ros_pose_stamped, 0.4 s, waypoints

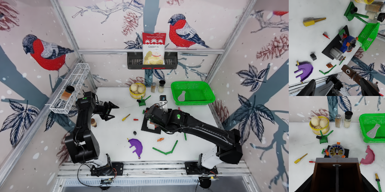R 262 -31 304, 82 0 -57, 0 -100 0, 66. L 310 265 213, 28 -68 -68, 57 -45 69, 69. Camera -127 74 901, 65 -1 -76, -1 -100 1
right_pose: {position: {x: 0.2619, y: -0.0309, z: 0.3043}, orientation: {x: -0.886, y: -0.001, z: -0.464, w: 0.001}}
right_gripper: {position: 0.0664}
left_pose: {position: {x: 0.3099, y: 0.2654, z: 0.2134}, orientation: {x: 0.852, y: 0.338, z: 0.007, w: 0.400}}
left_gripper: {position: 0.0689}

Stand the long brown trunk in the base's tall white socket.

right_pose: {position: {x: 0.2762, y: 0.0742, z: 0.2911}, orientation: {x: -0.873, y: 0.000, z: -0.487, w: -0.002}}
right_gripper: {position: 0.0250}
left_pose: {position: {x: 0.3192, y: 0.2548, z: 0.2112}, orientation: {x: 0.740, y: 0.489, z: -0.188, w: 0.423}}
left_gripper: {position: 0.0676}
